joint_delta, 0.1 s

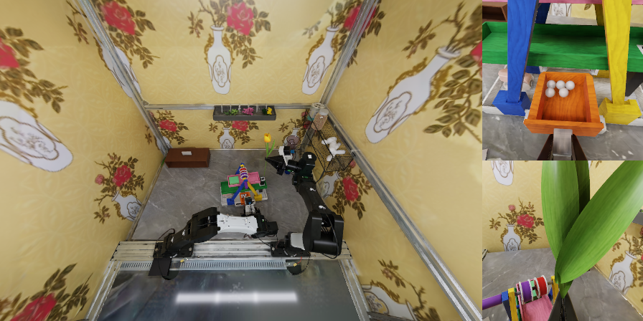R joints -7 78 53 30 -78 1, 337 -186 349, 34 94 3, 94 -34 8, 1. L joints -83 133 100 -68 -63 -102, 201 -84 97, 88 20 -43, 22 -98 1, 16. Camera -134 -53 893, 65 0 -76, 0 -100 -1

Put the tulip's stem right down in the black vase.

R503522479554501519499 L500500500500500500484
